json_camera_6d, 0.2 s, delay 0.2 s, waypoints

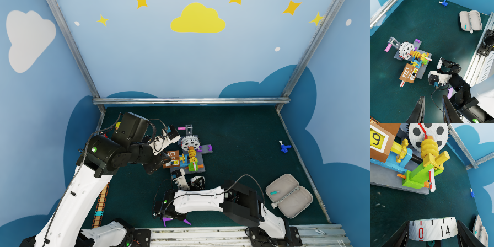R 48 261 837, 37 -35 86, 73 -46 -51, 64. L -64 110 622, 54 22 81, 51 68 -53, 24. Camera 906, 2 -63 -78
{"right": {"position": [0.048, 0.261, 0.837], "rotation": [-0.572, -0.816, -0.083, 0.730, -0.461, -0.505], "gripper": 0.064}, "left": {"position": [-0.064, 0.110, 0.622], "rotation": [0.666, -0.701, -0.256, 0.511, 0.679, -0.527], "gripper": 0.024}}

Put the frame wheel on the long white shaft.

{"right": {"position": [0.040, 0.246, 0.843], "rotation": [-0.643, -0.762, -0.071, 0.649, -0.494, -0.579], "gripper": 0.024}, "left": {"position": [-0.064, 0.110, 0.622], "rotation": [0.667, -0.700, -0.256, 0.512, 0.680, -0.525], "gripper": 0.023}}
